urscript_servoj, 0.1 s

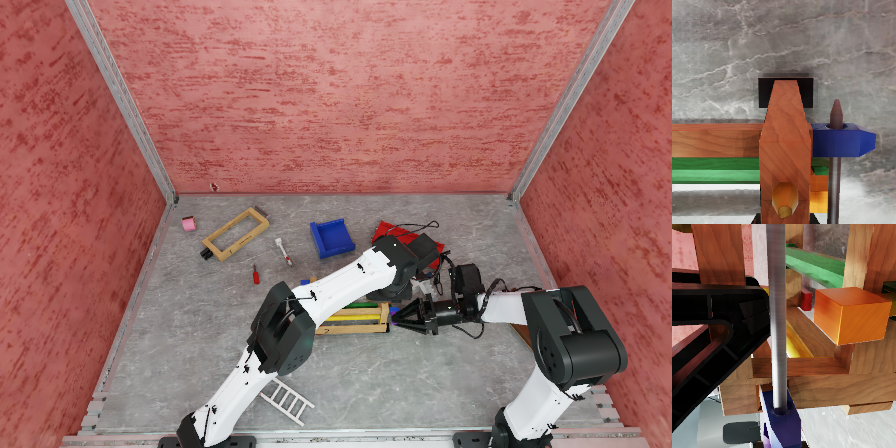R joints 7 101 39 -6 -74 22, 260 -109 86, -2 96 -27, 2 -27 -96, 13. L joints -54 137 129 -73 -13 -54, 322 -79 96, 26 0 -97, 1 -100 0, 16. Camera -101 51 885, 63 -2 -77, -1 -100 1
servoj([0.1298, 1.7586, 0.6826, -0.1099, -1.2874, 0.3771]) # right
rq_move(219) # right
servoj([-0.9460, 2.3848, 2.2493, -1.2724, -0.2191, -0.9424]) # left
rq_move(212) # left

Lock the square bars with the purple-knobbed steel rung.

servoj([0.1291, 1.7595, 0.6846, -0.1161, -1.2881, 0.3713]) # right
rq_move(255) # right
rq_move(254) # left
